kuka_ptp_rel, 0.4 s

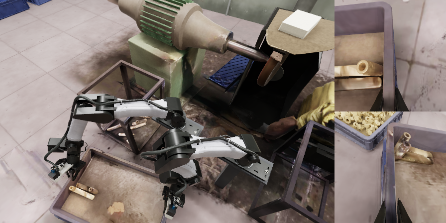R joints 133 163 40 69 -36 -54, -289 13 150, -77 -5 -64, -23 95 20, 14. L joints 133 169 111 -12 -34 -52, -431 476 151, -61 -18 -77, -21 98 -6, 14. Camera -385 -54 1031, 50 34 -80, 56 -83 0

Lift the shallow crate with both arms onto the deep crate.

R: PTP_REL {A1 -0.90, A2 3.47, A3 1.36, A4 2.85, A5 -3.04, A6 1.24}
R: GRIP(0.0)
L: PTP_REL {A1 -0.50, A2 1.10, A3 0.86, A4 0.64, A5 -1.50, A6 0.12}
L: GRIP(0.0)
